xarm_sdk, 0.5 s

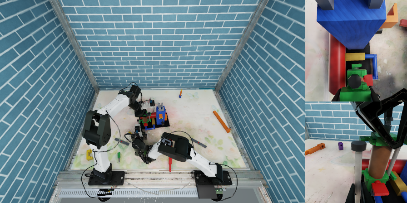R 304 134 76, 100 8 -4, 8 -100 4, 7. L 369 86 139, 7 -50 -86, -99 -13 -1, 36. Camera -123 35 861, 64 0 -77, 0 -100 -1
right.set_servo_cartesian([303.9, 133.5, 76.1, 134.4, -86.8, 50.3])
right.set_gripper_position(65)
left.set_servo_cartesian([368.8, 85.9, 138.9, -179.2, -30.5, -83.1])
left.set_gripper_position(325)

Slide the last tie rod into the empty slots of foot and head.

right.set_servo_cartesian([320.8, 121.4, 81.0, 240.5, -88.6, -58.8])
right.set_gripper_position(0)
left.set_servo_cartesian([366.9, 86.9, 134.2, -179.9, -29.4, -82.7])
left.set_gripper_position(0)
